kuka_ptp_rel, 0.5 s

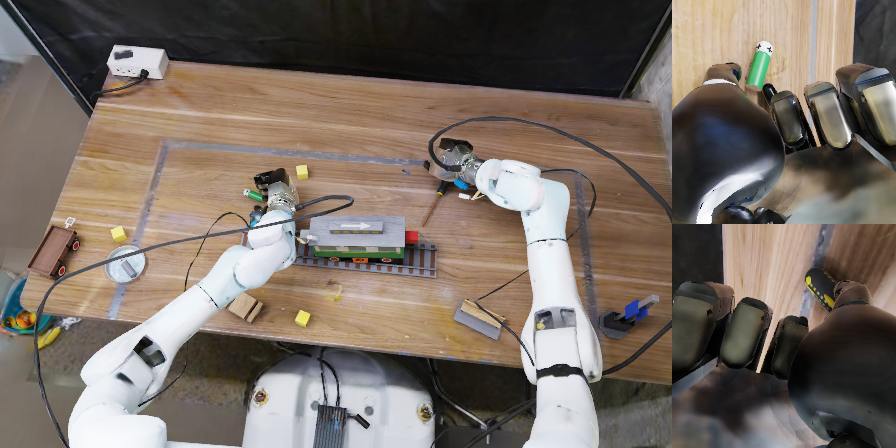R joints -17 -23 -18 -63 -126 51 -10, 720 -211 50, 31 -18 -93, -57 -82 -4, 41, tips 33 -132 245, 35 -185 246, 32 -137 144, 51 -142 133, 63 -144 118. L joints 34 33 48 -93 105 -3 -49, 620 233 16, 26 71 -65, 96 -29 7, 29, tips -42 146 235, -42 184 235, -17 148 143, 1 156 132, 19 161 122. Camera 32 1 1135, 43 4 -90, 9 -100 0

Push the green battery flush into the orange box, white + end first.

R: GRIP(43.5)
L: PTP_REL {A1 -1.18, A2 -1.40, A3 -0.02, A4 -5.81, A5 -0.39, A6 -2.87, A7 -7.84}
L: GRIP(31.8)
